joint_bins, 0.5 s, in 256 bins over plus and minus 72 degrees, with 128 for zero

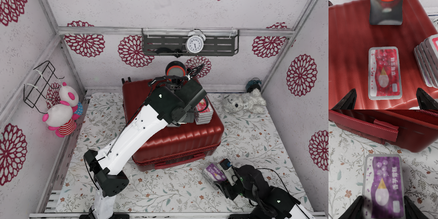R joints 39 26 17 -37 -1 2, 154 -176 85, 54 44 -71, 62 -78 -1, 59. L joints -51 112 136 -87 -28 -42, 318 31 333, 64 -3 -77, -5 -100 0, 86. Camera -121 77 879, 64 -2 -77, -1 -100 1

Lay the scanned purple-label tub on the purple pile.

128 128 128 128 128 128 134 128 128 128 128 128 128 244
